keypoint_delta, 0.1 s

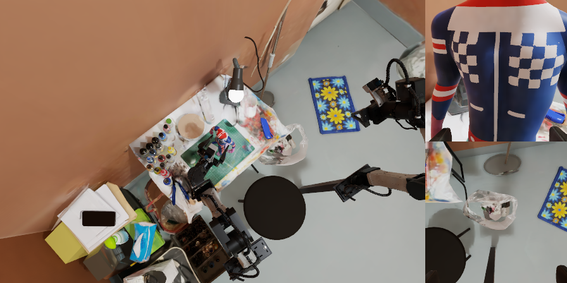R 571 870 346, -26 88 39, 85 1 53, 94. L 27 993 245, 55 -1 83, 83 1 -55, 75. Camera 1185, 0 97 24, 100 0 0

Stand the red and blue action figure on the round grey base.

R500500500 L508503507494502505500503498
